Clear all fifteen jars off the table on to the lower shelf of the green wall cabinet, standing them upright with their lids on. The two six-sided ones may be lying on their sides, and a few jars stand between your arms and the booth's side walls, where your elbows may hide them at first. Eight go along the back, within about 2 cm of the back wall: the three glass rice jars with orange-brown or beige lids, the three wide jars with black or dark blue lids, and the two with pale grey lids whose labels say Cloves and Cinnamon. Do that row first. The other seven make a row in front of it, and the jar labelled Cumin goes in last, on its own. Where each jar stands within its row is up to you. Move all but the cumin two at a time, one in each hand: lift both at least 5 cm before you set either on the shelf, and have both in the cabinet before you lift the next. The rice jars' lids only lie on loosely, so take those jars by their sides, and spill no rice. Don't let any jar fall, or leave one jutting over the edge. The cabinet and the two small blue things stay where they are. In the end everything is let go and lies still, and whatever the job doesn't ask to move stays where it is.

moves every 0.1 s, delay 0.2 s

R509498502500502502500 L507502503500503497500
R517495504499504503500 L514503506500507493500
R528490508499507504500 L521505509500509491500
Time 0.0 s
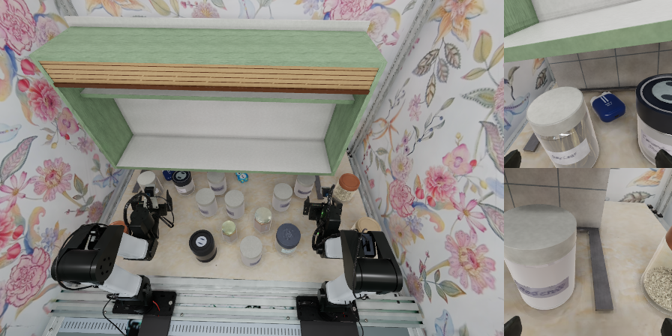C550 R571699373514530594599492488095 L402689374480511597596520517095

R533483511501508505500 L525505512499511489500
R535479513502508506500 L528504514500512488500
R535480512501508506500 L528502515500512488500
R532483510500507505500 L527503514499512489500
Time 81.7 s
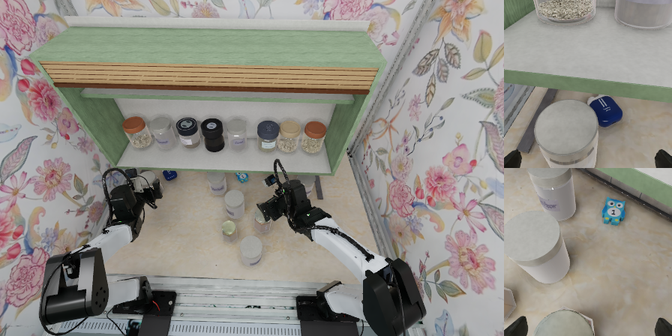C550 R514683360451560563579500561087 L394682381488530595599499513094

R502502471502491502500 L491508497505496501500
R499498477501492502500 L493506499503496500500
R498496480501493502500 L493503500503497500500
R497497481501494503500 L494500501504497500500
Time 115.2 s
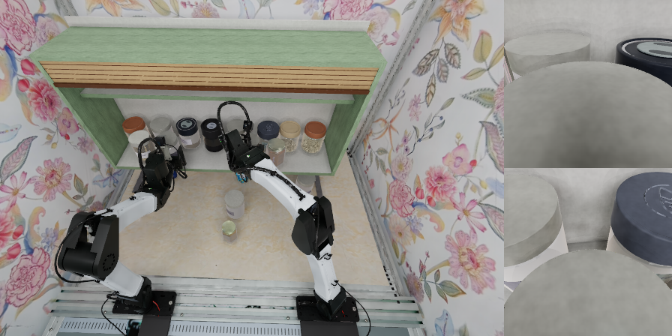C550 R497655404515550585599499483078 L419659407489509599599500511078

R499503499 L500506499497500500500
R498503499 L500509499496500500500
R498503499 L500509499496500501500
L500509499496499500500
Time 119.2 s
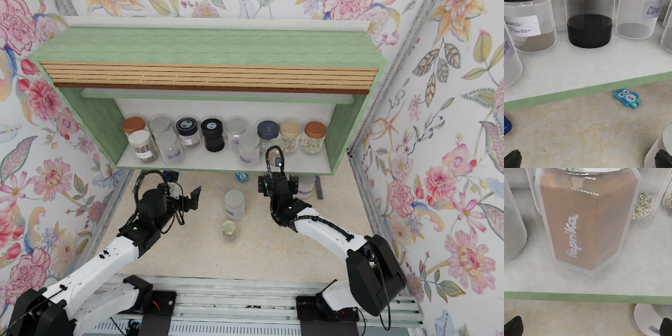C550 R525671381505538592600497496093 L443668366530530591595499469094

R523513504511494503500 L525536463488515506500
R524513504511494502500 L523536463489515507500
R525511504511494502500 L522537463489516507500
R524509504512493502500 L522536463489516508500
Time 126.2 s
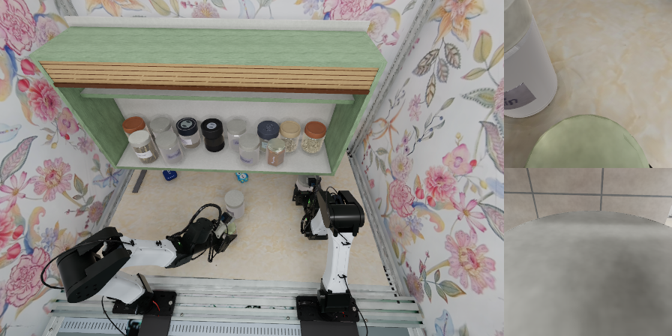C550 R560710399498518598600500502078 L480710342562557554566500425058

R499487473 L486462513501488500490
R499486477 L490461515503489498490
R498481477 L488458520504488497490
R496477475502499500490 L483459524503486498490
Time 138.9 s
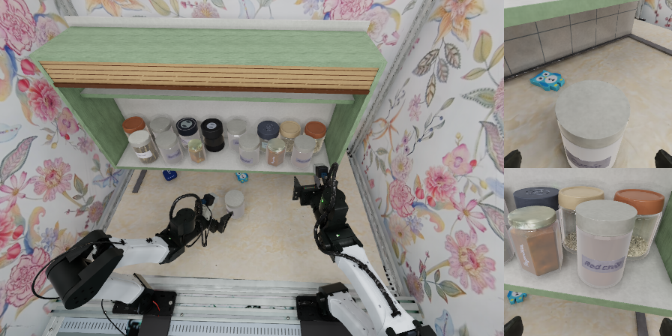C550 R548653367490518598599498511093 L472690359560527575578499438094

R500502501 L500504497
R500502501 L500502498
hold
hold
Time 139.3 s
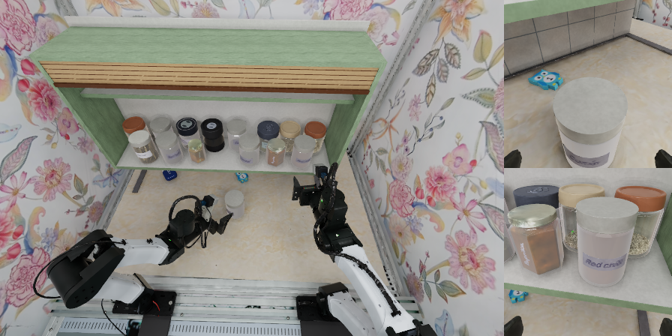C550 R548654367490518598599499511093 L472691358561527575578499437094

hold
hold
L505507507501500500500
L511515513
L516522520
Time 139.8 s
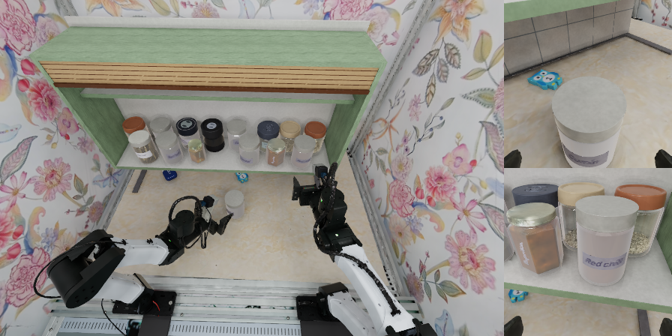C550 R548654367490519598599499510093 L472691357561527575577500437094

L519514524502499498500
L517496522506499495500
L516490521506499495500
L514491520505499495500
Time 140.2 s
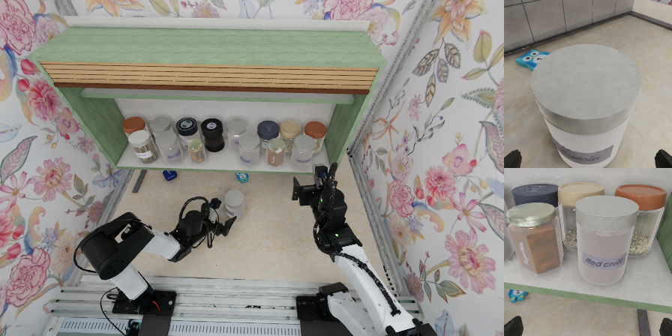C550 R548654367490519598599499510093 L476703361560533573577500436094

L513496520504499497500
L511499517502499498500
L508498512
L507496511502499498500
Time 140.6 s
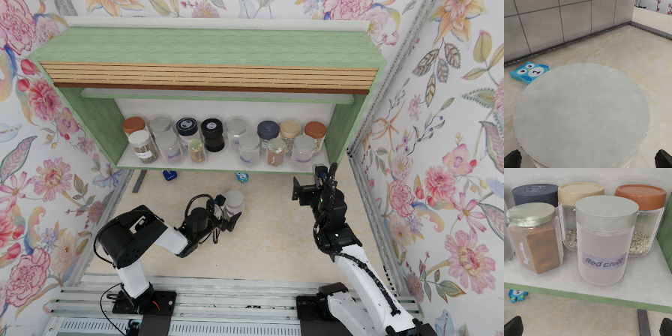C550 R548654367490519598599499510093 L480703366561529574577500436094

L507496511
L507498512
L508498513
L508498512
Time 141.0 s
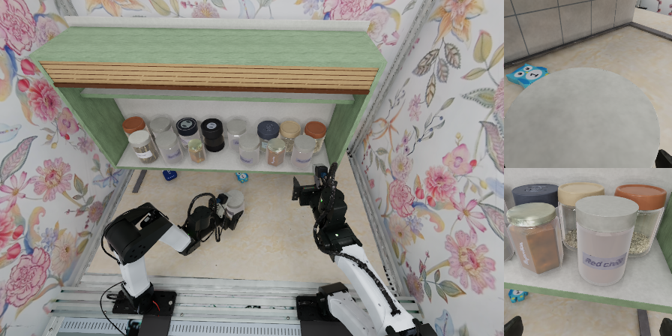C550 R548654367490519598599499510093 L482704368561528574577500436094

L506497510
L503497507
L502496506
L502497506
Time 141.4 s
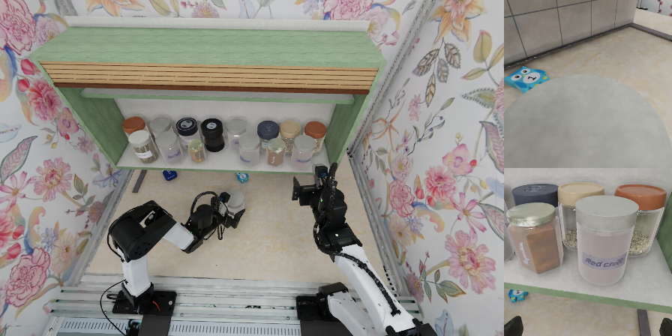C550 R548654367490519598599499510093 L483704370562528574577500436094

L502497506
L502497506
L501497505
L500498503
L499500502
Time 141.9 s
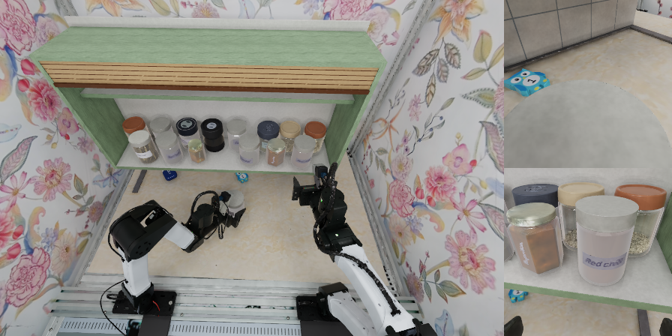C550 R548654367490519598599499510094 L484704370562527574577500436094

hold
hold
hold
hold
hold
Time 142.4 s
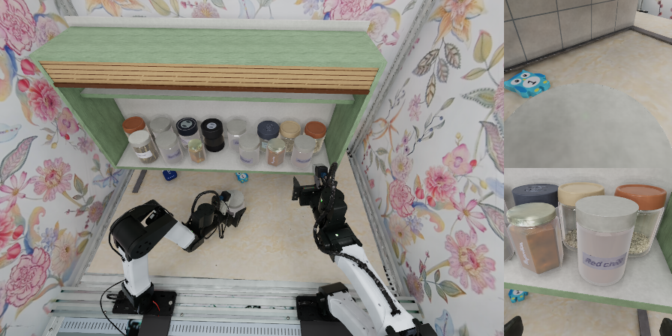C550 R548654367490519598599499510094 L484704371562527574577500436094

L500499500500500500460
L500499500500500500460
L500500500500500500460
L501500499500501500460
L501500499500501500460
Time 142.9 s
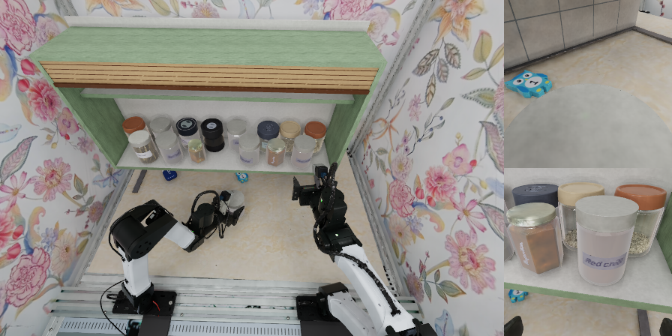C550 R548654367490519598599499510094 L484704371561527575577500437077

L498493500499498500490
L495485502499495501490
L493469503498492501490
L491453504499489500490
L491434507502487499490
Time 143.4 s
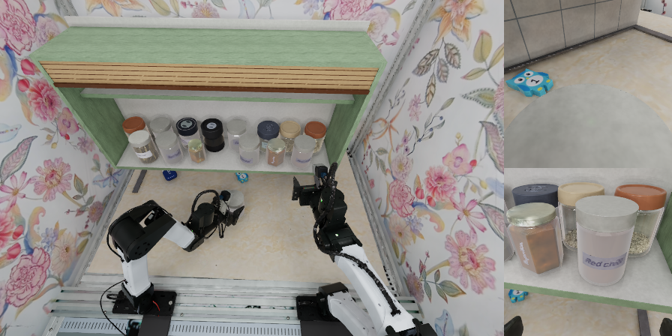C550 R548654367490519598599499510094 L483704371559529575578500438077

L492421509505486497490
L490418510505486496490
L486422508503485497490
L484427506502485498490
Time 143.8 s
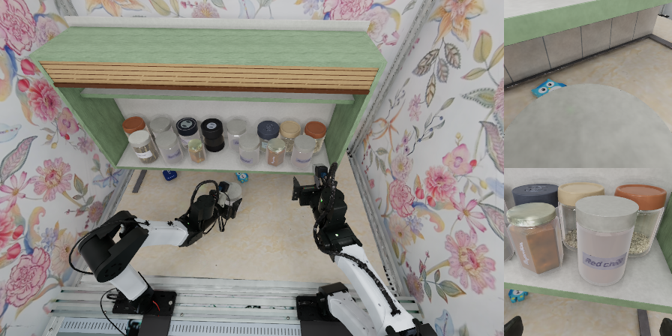C550 R548654367490519598599499510094 L481692372552532580584501445077

L484429505501485499490
L485429507502486498490
L486427509503487497490
L489445505504491497490
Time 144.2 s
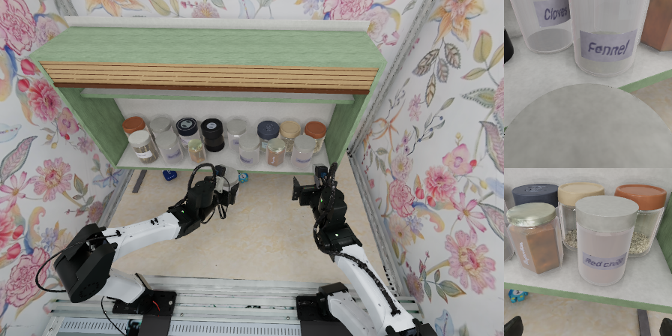C550 R548654367490519598599499510094 L478669376540530586591502458077

L490462501504494497490
L492476497503496497490
L494479497503497497490
L495474498505497495490
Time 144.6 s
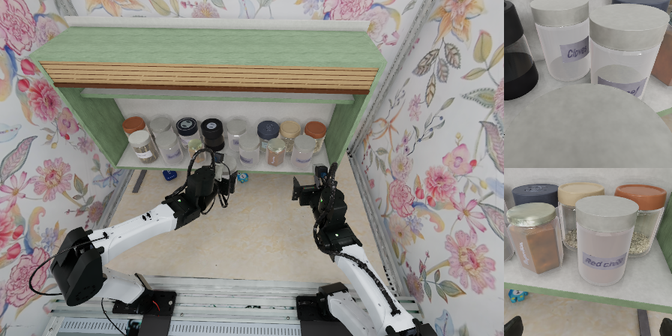C550 R548654367490519598599499510094 L477659378533531589593503464077

L497469499507498494490
L498469500507498494490
L499473500507499494490
L500482500505500496490
